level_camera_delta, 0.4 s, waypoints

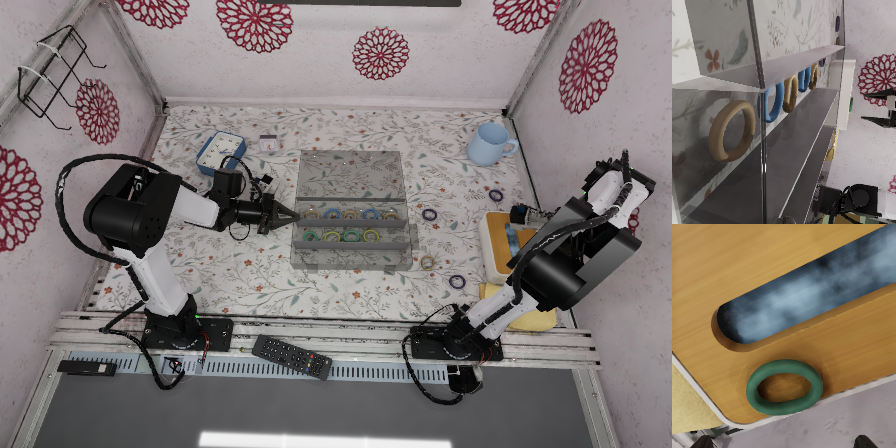R 479 722 353, 0 100 -2, 48 2 88, 62. L -108 777 473, 94 33 8, 33 -95 2, 0. Camera 831, 0 86 50, 100 0 0

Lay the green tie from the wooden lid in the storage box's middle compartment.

R503511502502498501501 L498509498498499503500
